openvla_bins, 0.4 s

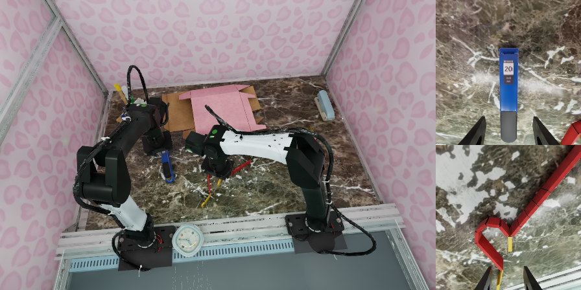R 1 113 857, 2 53 85, 93 31 -22, 34. L -217 29 894, 1 50 86, 96 -25 14, 49. Camera 869, -3 -52 -85

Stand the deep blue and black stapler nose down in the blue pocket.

128 128 128 128 128 128 92 128 128 128 128 128 128 138
